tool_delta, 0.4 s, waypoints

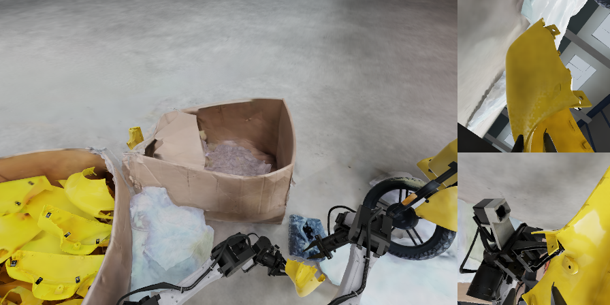R 353 1002 307, -77 60 -21, 38 17 -91, 26. L 280 1060 249, 90 21 -37, 37 -82 44, 14. Camera 1194, 0 74 68, 100 0 0

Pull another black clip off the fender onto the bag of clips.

R459499501516485499501 L502489496502494495486
